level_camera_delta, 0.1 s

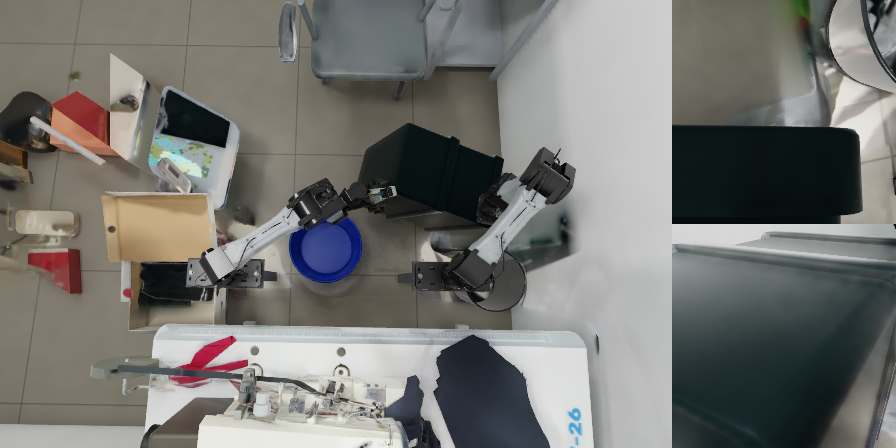R 194 1214 311, 90 33 29, 25 17 -95, 74. L 551 1280 240, 25 97 -8, -22 -2 -98, 0. Camera 1705, 0 99 16, 100 0 0

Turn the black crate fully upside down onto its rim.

R516493497502500501501 L504510496502500507500
